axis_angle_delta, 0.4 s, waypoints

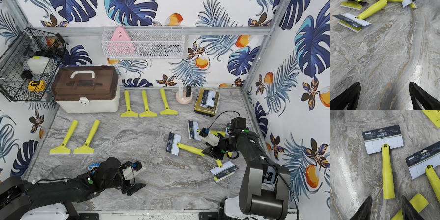R 283 -256 86, 29 57 -77, 90 -44 2, 46. L 167 39 47, 29 -75 -60, -93 -38 1, 77. Camera -128 -61 883, 62 -1 -78, -1 -100 0

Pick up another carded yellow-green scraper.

right position: 1.3 0.5 -6.4; rotation: 0.86 -0.13 0.50 6.5; gripper: 4.6
left position: 0.2 -0.2 0.3; rotation: -0.64 -0.77 -0.08 0.5; gripper: 7.8
